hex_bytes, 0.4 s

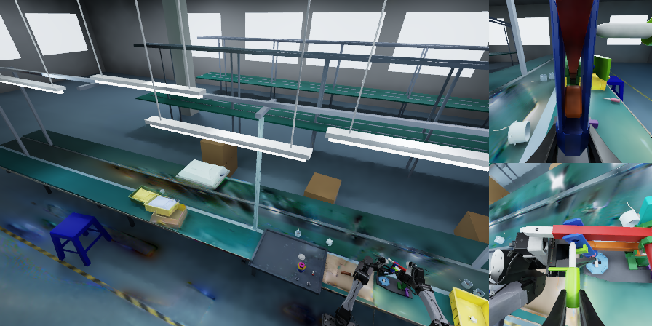R 1067 1507 924, 0 63 78, 85 41 -33, 14. L 1093 1601 1000, 93 -7 -36, -36 0 -93, 29. Camera 1754, 0 54 84, 100 0 0

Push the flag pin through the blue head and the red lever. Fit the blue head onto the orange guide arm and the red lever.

8548138407E27E8791FFF7FF7FA80280A7FE7FCFFF
